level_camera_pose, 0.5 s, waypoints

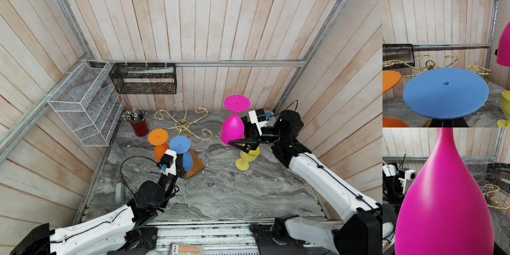R 144 444 337, -100 0 5, 5 2 100, 80. L -40 492 295, 35 -19 92, 93 0 -36, 10. Camera 801, 0 77 63, 100 0 0
R536611334400500505505502600080 L490623324535481592593500464010

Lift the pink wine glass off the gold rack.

R536611334400500505505502600075 L494622325534483593594501466005
